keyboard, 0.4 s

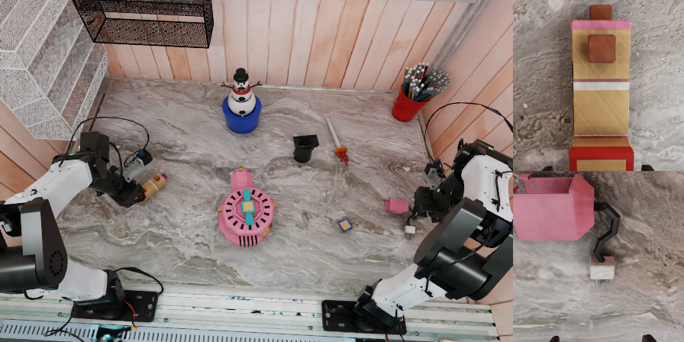R 447 752 304, -1 100 -7, 99 0 -15, 47. L -324 806 394, 22 95 24, 77 -2 -64, 49. Camera 853, 2 86 50, 100 -2 0

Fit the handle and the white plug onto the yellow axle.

R> r1 L> r27 w5 i6 j1
